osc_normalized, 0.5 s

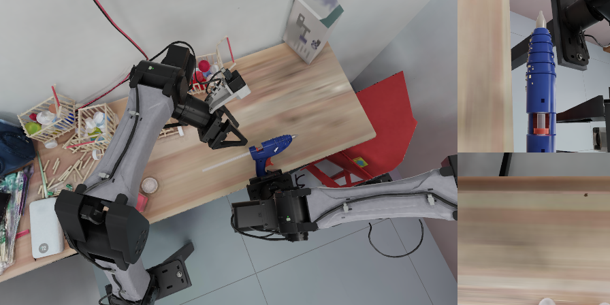R 152 -67 88, 53 -9 -85, 7 100 -7, 32. L 259 -36 187, -49 -68 -55, -79 7 61, 66. Camera 104 45 760, 20 -8 -98, -36 -93 0

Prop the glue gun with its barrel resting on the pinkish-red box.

[-0.002, 0.001, 0.000, 0.000, 0.000, 0.000, 0.56, 0.000, 0.000, 0.000, -0.005, -0.001, -0.005, -0.42]
